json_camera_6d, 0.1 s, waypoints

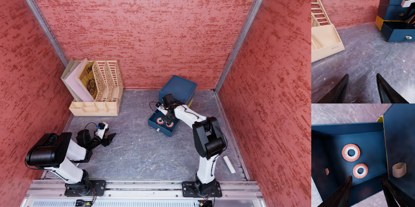R 91 95 949, -5 28 96, 65 -73 24, 61. L -291 186 916, 53 -34 78, 82 43 -37, 59. Camera 881, 0 -64 -77
{"right": {"position": [0.091, 0.095, 0.949], "rotation": [-0.762, -0.631, 0.143, 0.645, -0.725, 0.241], "gripper": 0.061}, "left": {"position": [-0.291, 0.186, 0.916], "rotation": [0.204, -0.839, -0.505, 0.824, 0.426, -0.374], "gripper": 0.059}}

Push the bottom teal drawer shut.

{"right": {"position": [0.091, 0.054, 0.900], "rotation": [-0.742, -0.670, 0.016, 0.663, -0.729, 0.169], "gripper": 0.060}, "left": {"position": [-0.210, 0.181, 0.913], "rotation": [0.162, -0.847, -0.507, 0.885, 0.352, -0.305], "gripper": 0.059}}
